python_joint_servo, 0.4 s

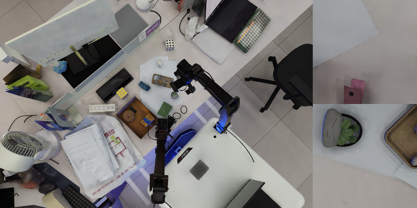R joints -6 108 98 -76 -9 -80, 374 -312 140, 5 16 -99, 97 -26 0, 87. L joints -50 120 86 -44 4 35, 269 -38 13, 4 -20 -98, -100 -9 -3, 20. Camera 307 0 1279, 9 -10 -99, -73 -69 0
right.servo_j([-0.106, 1.884, 1.719, -1.329, -0.165, -1.398])
right.gripper.move(0.087)
left.servo_j([-0.871, 2.092, 1.495, -0.765, 0.068, 0.617])
left.gripper.move(0.020)

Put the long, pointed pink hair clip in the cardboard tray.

right.gripper.move(0.088)
left.servo_j([-0.876, 2.091, 1.493, -0.765, 0.068, 0.615])
left.gripper.move(0.006)
